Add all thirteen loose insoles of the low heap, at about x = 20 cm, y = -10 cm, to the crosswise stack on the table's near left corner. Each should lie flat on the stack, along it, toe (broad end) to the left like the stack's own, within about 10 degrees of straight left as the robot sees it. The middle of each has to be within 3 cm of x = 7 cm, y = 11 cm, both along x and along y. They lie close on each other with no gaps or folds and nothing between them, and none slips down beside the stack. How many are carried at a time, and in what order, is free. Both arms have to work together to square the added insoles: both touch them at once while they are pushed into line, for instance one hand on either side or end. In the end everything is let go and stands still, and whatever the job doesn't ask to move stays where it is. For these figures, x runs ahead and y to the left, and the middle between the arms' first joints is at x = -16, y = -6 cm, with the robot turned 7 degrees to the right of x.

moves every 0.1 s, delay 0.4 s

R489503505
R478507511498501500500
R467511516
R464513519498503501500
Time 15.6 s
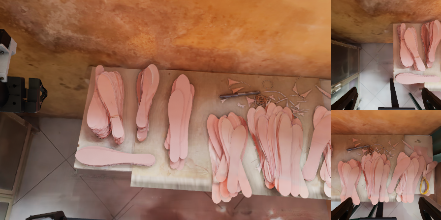C568 R604630300503588548600500495093 L426630310503588547600499494093

R466514520499505501500
R479510516500507500500
R479510517500507500500
R476511518500507500500
R467514521500505500500
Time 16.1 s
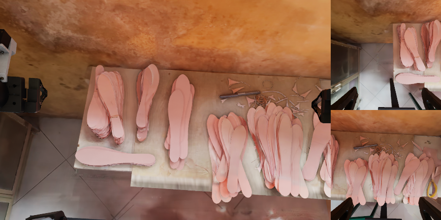C568 R592633304500589545600500499093 L426630310503588547600499494093

R476511516500505500500
R477511516500506500500
R476511517501506500500
R467514520500505499500
R475510517501504500500
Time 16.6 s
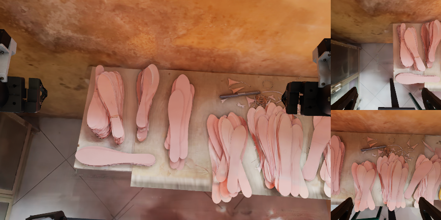C568 R579638310501590543600500498093 L426630310503588547600499494093

R476509518502505500500
R475507519503505500500
R468510522502504500500
R473508518502503500500
R475509518502504500500
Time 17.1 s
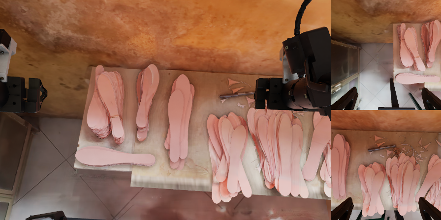C568 R568645315502592539600499496093 L426630310503588547600499494093

R474509518503505500500
R467511522502504500500
R474510518502503500500
R475511517502504500500
R475512517502504500500
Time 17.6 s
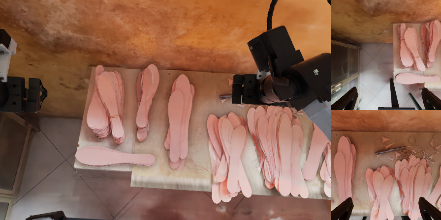C568 R557651320503592538600499494093 L426630310503588547600499494093

R467514520502503500500
R474513516501503500500
R475515515501503500500
R475515516501503500500
R469518520502503500500
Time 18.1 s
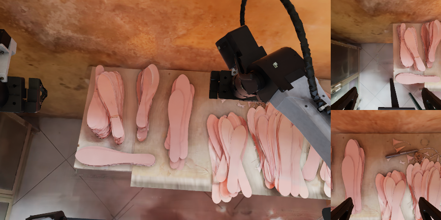C568 R545658325503593537600499493093 L426630310503588547600499494093

R475515515
R476518513
R476519514501503499500
R470522518501503500500
R477519514
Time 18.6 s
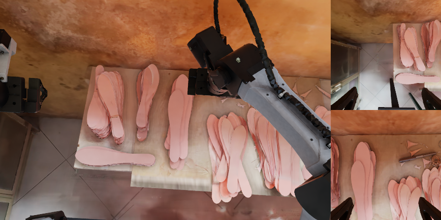C568 R533666331503593535600500492093 L426630310503588547600499494093

R480523511
R483522510
R481521512502502500500
R482522510
R485517508
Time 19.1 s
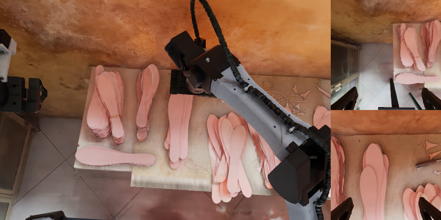C568 R524676335504594534600499491093 L426630310503588547600499494093

R489513507503501499500
R493510506503501499500
R495510505503501499500
R497513504
R498516502500502497500
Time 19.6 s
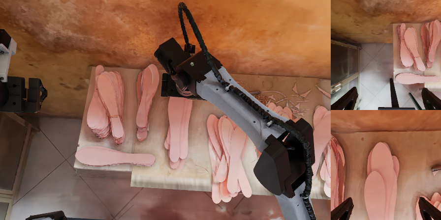C568 R518684338503594533600500491093 L426630310503588547600499494093

R498517501500501497500
R498517500500501497500
R498513500
R499510500
R500509499
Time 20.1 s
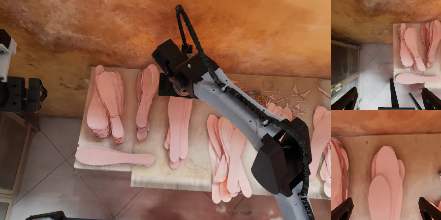C568 R516686339502594535600501491093 L426630310503588547600499494093

R501508499500501497500
R501509498499501497500
R501509498499501497500
R501508498499501497500
R501508498500501497500
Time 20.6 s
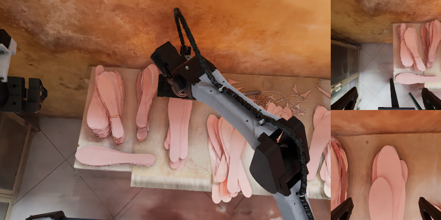C568 R515688340502593536600502491093 L426630310503588547600499494093

R501507498500501497500
R501507498500501497500
R501506498500501497500
R501506498500501497500
R501506498500501497500
R501506498500501497500
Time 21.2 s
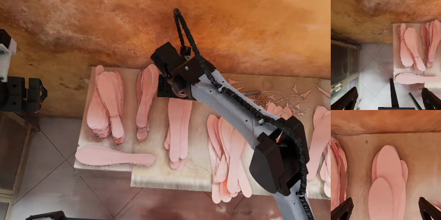C568 R515689340502593536600501490093 L426630310503588547600499494093

R501506498500501497500
R501506498
R502506499
R502505499
R502503500
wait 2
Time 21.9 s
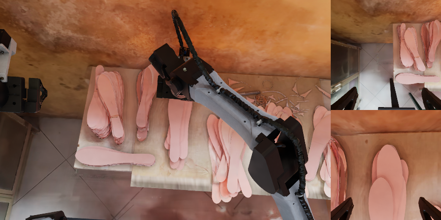C568 R515689340504593536600500490093 L426630310503588547600499494093

hold
R503504501
R506508501
R506518501
R504522503
R500518505
R498513507502499502500
R498512507
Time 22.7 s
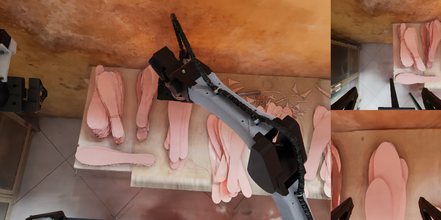C568 R516693339506594535599498490093 L426630310503588547600499494093

R499511506
R500510504
R500509504
R500508504
R500508504
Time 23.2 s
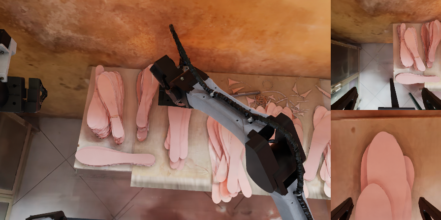C568 R516701338506594535599498490093 L426630310503588547600499494093

R501508503
R501505503
R501503502
R502503501
R503503501
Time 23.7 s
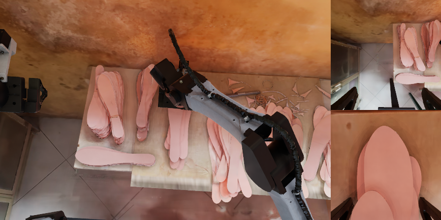C568 R516704339505593535599498490093 L426630310503588547600499494093

R503503501
R503503500
R503503500
R503503500
R503503500
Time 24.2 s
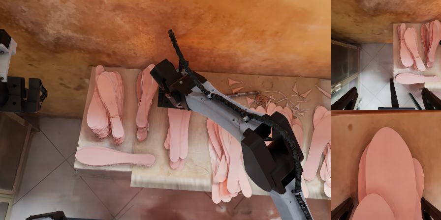C568 R515705339505593536599499490093 L426630310503588547600499494093

R503503500
R503503500
R503503500
R503503500
R503503500
R503503499
R503503499
R503503498
R503503498
R502503498
R503502498499500500460
R503503498499500500460
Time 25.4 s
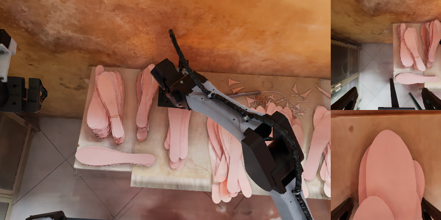C568 R515705340504593537600499490093 L426630310503588547600499494093

R503502497498501499473
R503502495498500499493
R503502494497500499500
R503502494
R503502494497500499500
R503502494497500499500
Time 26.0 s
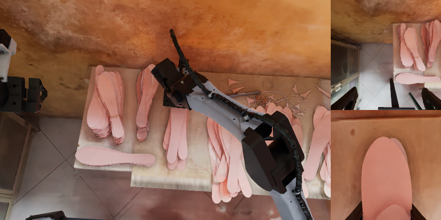C568 R515705341503593538600500490051 L426630310503588547600499494093

R503497494497500499536
R503491494497500499536
R498491480498500500521
R493492466
R492492463
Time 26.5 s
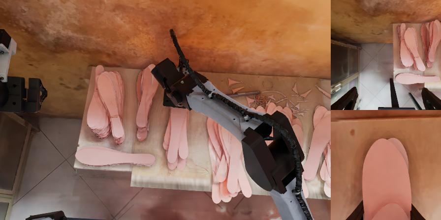C568 R516705341504593538600500490057 L426630310503588547600499494093

R489491455
R487491454
R489491459
R489491457
R489491457
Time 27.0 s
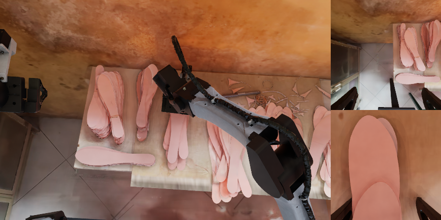C568 R517705334505593537599499489086 L426630310503588547600499494093

R491491460
R492496472
R494501486
R496503493
R496505493
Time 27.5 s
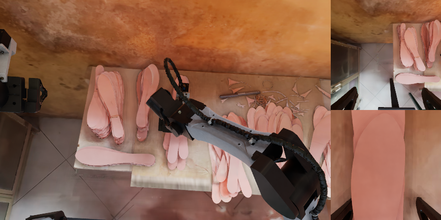C568 R515705318505593537600498491086 L426630310503588547600499494093

R497505493499500501460
R498505492498500500460
R500504492498500499473
R500504493497500499494
R500504493
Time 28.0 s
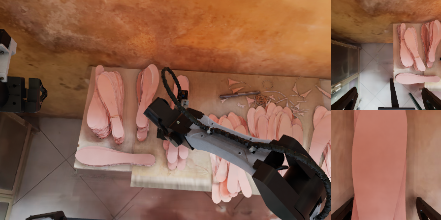C568 R514705315504592538599500490077 L426630310503588547600499494093

R500504492
R500504492
R500504492
R499494497
R499484502
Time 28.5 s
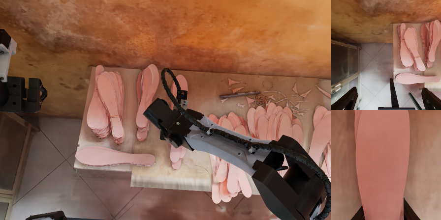C568 R513705315503592539599501490041 L426630310503588547600499494093

R500486513
R499488524
R498491524
R498491524
R496490521502499502500
R495489522503498503500
R495489520503499503500
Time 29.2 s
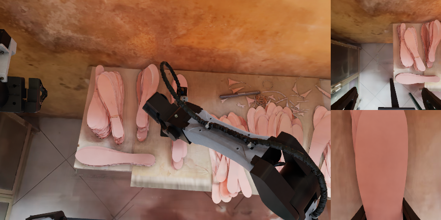C568 R515704317507594534599497489041 L426630310503588547600499494093

R494489515503499503500
R493489512503499503500
R492493508503499503524
R492496507503499503524
R491499506503499503514
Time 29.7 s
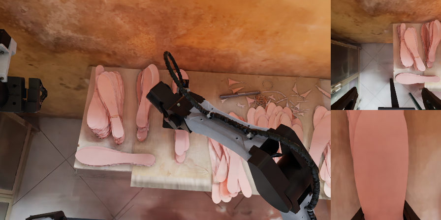C568 R516705323507594533599496489041 L426630310503588547600499494093

R491502505503499503500
R492504504502499503500
R493505503502499503500
R494507503
R494507502501499502460
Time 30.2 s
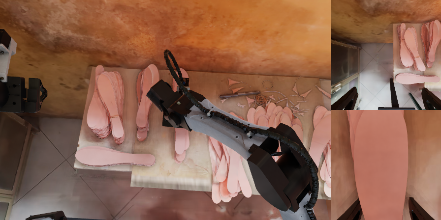C568 R516704324507594534599496489065 L426630310503588547600499494093

R495507501501499502460
R497506500500500501460
R499506498499500500460
R499506498499500500460
R499506498499500500460
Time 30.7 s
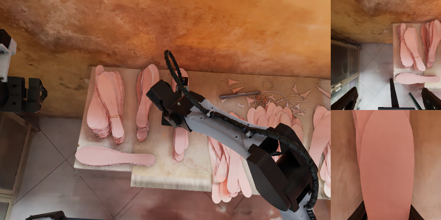C568 R514705325505593536599499489045 L426630310503588547600499494093

R499506498
R499506498
R499506498
R499506498
R499506498
R499506498
R499506498
R499506498
R499498497 L498503499
R499490497 L496507499
R499475496 L493513497
R499460496 L491516496
R497447496 L491515495500495498500
R494436498503500503490 L492514496498490495500
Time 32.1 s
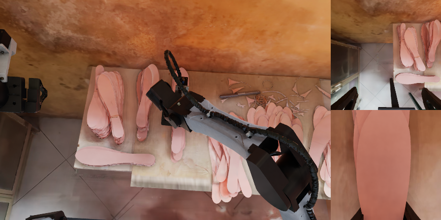C568 R514705325504593537599499489042 L426631310503589546600499495093

R491426498505500505490 L491514497496485493500
R491422496506500506490 L490516496495482491500
R490422491506492506490 L491519494493480490500
R491426488505484506490 L491520494492479490500
R490432484504477505490 L492521494491479490500
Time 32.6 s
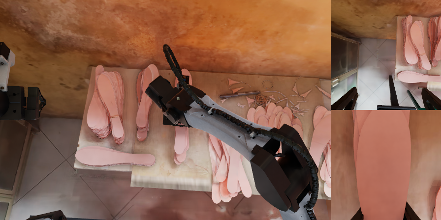C568 R517699323510595531599493490042 L423638307502590543600497501093

R488435483504472506490 L491522493491478489500
R483440480505470506490 L491523490490478489500
R479445478505469507490 L492522489490478489500
R476452476505469507490 L493522488490478489500
R475459475504469506490 L494522487489479489500
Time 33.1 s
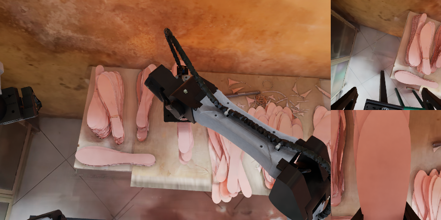C568 R516681319505595531600494503042 L419644304501593536596489526093

R474466476504469506490 L494523486489478489500
R473469476504469506490 L494523486489479489500
R472471477504469507490 L495523485488478488500
R470470479505469508490 L495522485488478488500
R468471480505469509490 L496522484488478488500
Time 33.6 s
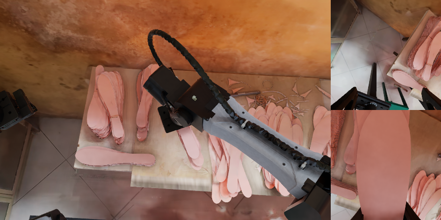C568 R510671311492595529593497537042 L414652301503596527584483551093

R466471482505469509490 L497522482488479488500
R464472483505468510490 L497522482488479488500
R461473485505468510490 L497521483488479488500
R459477487505468510490 L498522484488479488500
R458483487504468509490 L499521483488479488500
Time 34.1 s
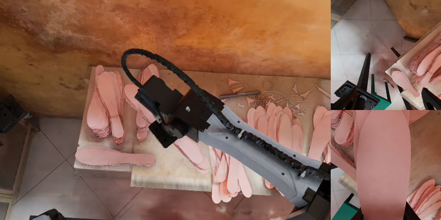C568 R504670302484596521574497567042 L411659297508598519565481573093

R460491487502468508490 L500522483488478488500
R461495487502468508490 L500521484489478488500
R463500488502468508490 L500522485489478488500
R464504488502468508490 L501522487489478488500
R465510490502468509490 L502523488489478488500
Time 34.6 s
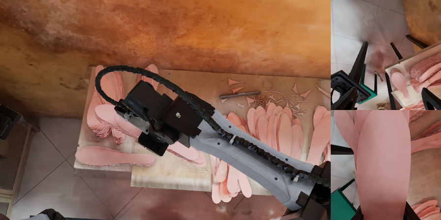C568 R494669296474596514546500589042 L408667292516598511542483589093

R467512492502469510490 L503522490489479489500
R472503495502476511490 L504516492491484491500
R475502496503484511490 L505511494492486492500
R478501497503490510490 L506508495493488492500
R480504497502494509490 L507508494493488492500
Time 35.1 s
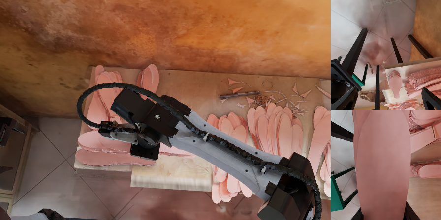C568 R486679292473596500512503599042 L406675288526596506515490598093

R480502497502496509490 L507508493493489492500
R481499498502496509490 L507506493493491493500
R482497498501497509490 L507504493494494494500
R482495499501497509490 L507503493495496495500
R482495498501497509490 L506502493495497495500
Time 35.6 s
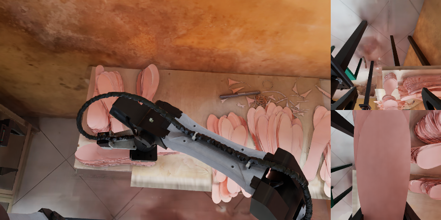C568 R484687291471596496498503600042 L406679288530595505500495600093

R483496498501497508490 L506502493496498495500
R484496498501497508490 L507502493496498495500
R484494498501497508490 L507502493496498496500
R484492498501498508490 L507502493496498496500
R484489498501498508490 L507502492496498496500
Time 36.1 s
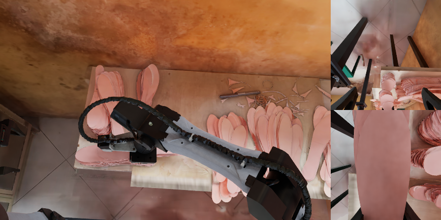C568 R483691291470595497497503600042 L406680288532595505495496600093

R484488498501498507490 L507501492496499496500
R485487497500498507490 L507501492496499496500
R485487497500498507490 L506501493496499496500
R485486497501498507490 L507501493496499496500
R485486497501498507490 L507501493496499496500
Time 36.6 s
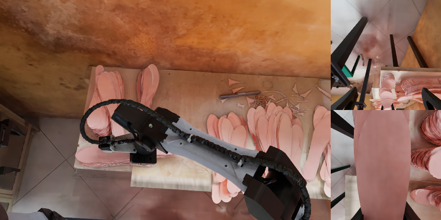C568 R483694291470595497496502600042 L406680288532595505494496600093

R485486497501498507490 L506501493496499496500
R485486498501498507490 L506501493496499496500
R485486498501498507490 L507501493496499496500
R486486498500498507490 L507501493496499496500
R488487499500498506490 L507501493496499496500
R488487500501498506490 L506501492496499496500
R488487500501499506490 L506501493496499496500
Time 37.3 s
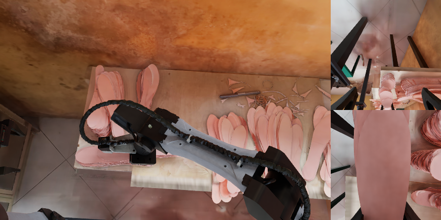C568 R482694291469595497496502600042 L406680288532595505494496600093

R488487500501499506490 L506501493496499496500
R489487500501499506490 L506501493496499496500
R489487500501499506490 L506501493496499496500
R489487500501499506490 L506501493496499496500
R489487500501499505490 L506500493496499496500
R489487499501499505490 L505500494497499497500
R490487499500499505490 L504500496498499498500
R490487499500499505490 L503500497
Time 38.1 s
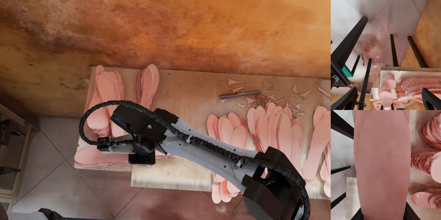C568 R481694291468595496496502600041 L407680288533594505494497600093

R490487500501499505490 L502500497
R490487500500499505490 L502499498
R490487500500499505490 L502499498
R485488498501499505490 L508510496499500499486
R481490495501499505490 L515521495499500499486
R481494496500499505490 L525528497500500500473
R484498497501499505490 L529527504503500502480
R487499501501500506490 L526522511506499504489
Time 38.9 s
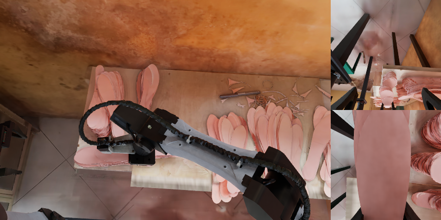C568 R481694291468595496496502600041 L408680287535594503493500600090

R488498503501501506490 L526519514507498505479
R490500502501501505490 L528519515506497504479
R490499501500500505490 L523515513506498504489
R491500501500500504490 L522510513506497503484
R493501500500500504490 L523507514506496503484
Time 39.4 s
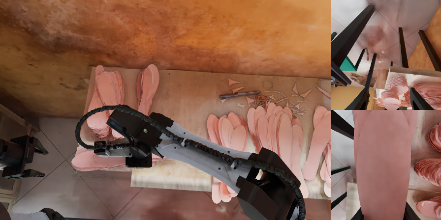C568 R479696289468595496494502600041 L420692283539592497495506600055

R494500499499500503521 L522503513506497503491
R494500499499500503521 L521500512505497502500
R510503500499501502519 L510498511505497502500
R525505502 L504497509505497501500
R527502503 L500498507504498501500
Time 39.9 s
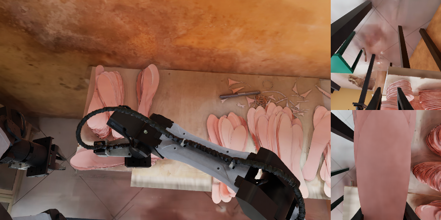C568 R478697290466594497494501600042 L431698284537593497495505600024

R526486510503500506500 L500497506504499501500
R527486512503499507500 L500497506504500501500
R523487508503498506500 L500497505504500501500
R512486506503498506500 L500497505504500501500
R501486504503498505500 L500497505504500501500
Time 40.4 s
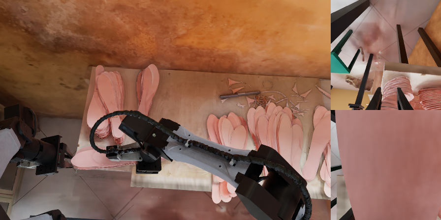C568 R487705288470595494495505600061 L435698286536593499493504600024

R496486503502498505467 L500497505504500501500
R496486502502499504467 L500497505504500501500
R495486502502499504483 L500497505504500501500
R495485502502499504500 L500498505503501501500
R495485503502499504500 L501499504
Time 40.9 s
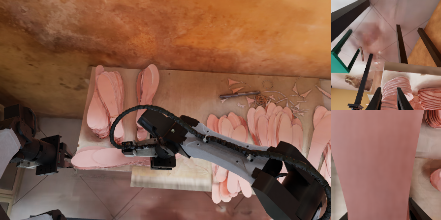C568 R495705291468595495495504600054 L435698286536593500492504600024

R495485503502499504500 L501499503
R495485503502499504513 L500499503
R495485503502500504513 L500499503
R495485503502500504507 L500499503
R495486503502500504500 L500499503
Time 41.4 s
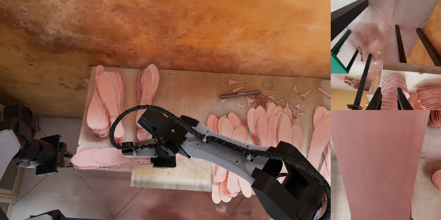C568 R495705290468595494494504600029 L435698286536593501492502600024

R495486503502500504500 L500499503
R495486503502500504500 L500499503
R510486503502500504500 L500499503
R525487504502500504500 L500499503
R533488504502499504500 L500499502
R535489506502499504500
R534490504503498504500
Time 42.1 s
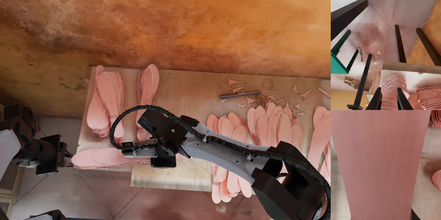C568 R495705290468595494494504600041 L435698286536593501492502600024

R532492502502497504500
R534492502502497504500
R534492504502497505500
R533493503502497504500
R519493502502497504500
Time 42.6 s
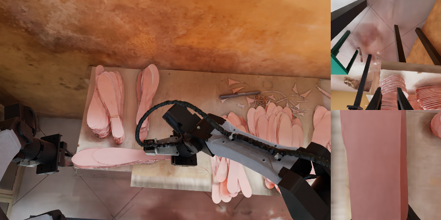C568 R511704292468595495496504600041 L435698287535594502493501600024

R505493500502496504500
R497493499501496504480
R495494498501497503480
R495494499501498503489
R496494499
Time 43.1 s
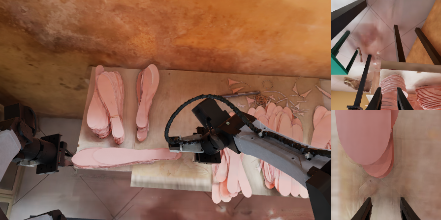C568 R525703294467594496497503600041 L435698287535594502493500600024

R496494499
R496494499
R484494498
R472495498
R462495498
R457496501
R459501503499503501500
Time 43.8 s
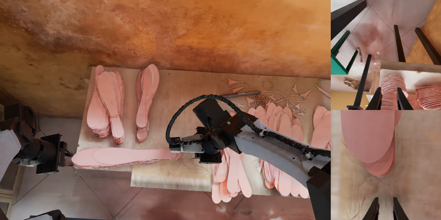C568 R525703293466594496495503600022 L435698287535594502493500600024

R462504502498504499500
R462504503499504499500 L501499500
R462503502499504499500 L503499500
R465503502499504498500 L506498499
R469503503499504498500 L508498499
